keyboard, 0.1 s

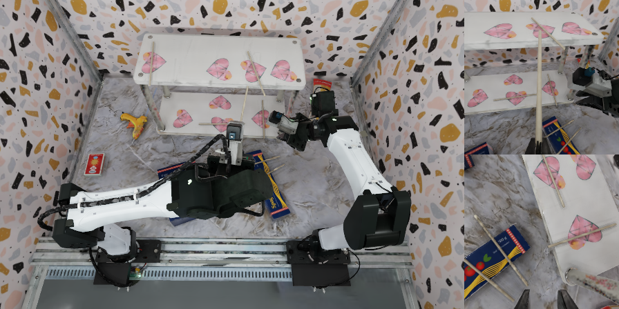R 171 753 467, -51 77 38, 33 -23 91, 23. L 19 575 323, 18 35 92, 98 -5 -17, 4. Camera 946, 1 89 46, 100 -1 0

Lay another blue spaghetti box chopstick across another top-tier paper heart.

R> d2 f17 s1 i1 q5 l1 L> a5 r10 w26 k1 q2 x4
